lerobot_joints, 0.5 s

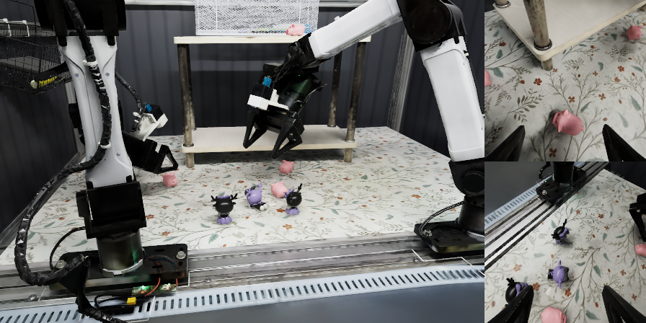R joints 41 115 88 -58 -48 -89, 218 47 128, -45 61 -66, 77 63 7, 76. L joints 15 85 30 0 45 43, 318 273 65, 58 -57 -59, -68 -73 4, 85. Camera -445 175 364, 92 -12 -37, -13 -99 0
{"right_j1.pos": 40.7, "right_j2.pos": 114.9, "right_j3.pos": 87.6, "right_j4.pos": -57.7, "right_j5.pos": -47.9, "right_j6.pos": -88.9, "right_grip.pos": 81, "left_j1.pos": 15.4, "left_j2.pos": 85.3, "left_j3.pos": 30.1, "left_j4.pos": -0.3, "left_j5.pos": 45.2, "left_j6.pos": 43.3, "left_grip.pos": 91}

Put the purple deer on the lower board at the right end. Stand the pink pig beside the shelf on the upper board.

{"right_j1.pos": 43.1, "right_j2.pos": 123.8, "right_j3.pos": 92.7, "right_j4.pos": -62.5, "right_j5.pos": -46.8, "right_j6.pos": -95.4, "right_grip.pos": 82, "left_j1.pos": 17.8, "left_j2.pos": 93.4, "left_j3.pos": 36.8, "left_j4.pos": -9.7, "left_j5.pos": 56.6, "left_j6.pos": 62.2, "left_grip.pos": 91}
